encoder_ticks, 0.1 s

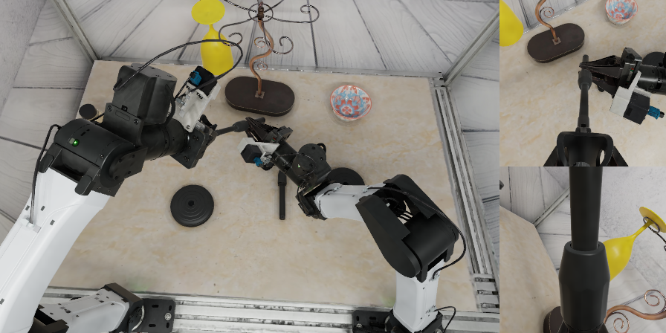R joints 38 121 57 70 -11 -48, 422 56 182, 66 74 10, 44 -49 75, 16. L joints -25 79 90 -59 7 6, 315 136 321, 56 -39 -73, -57 -82 1, 32. Camera 15 41 829, 42 1 -91, 5 -100 1
2476,3429,2694,2845,1918,1507,16,1761,2945,3077,1374,2128,2119,32

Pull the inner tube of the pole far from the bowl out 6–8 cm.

2475,3428,2699,2840,1917,1507,0,1764,2937,3077,1354,2139,2125,0
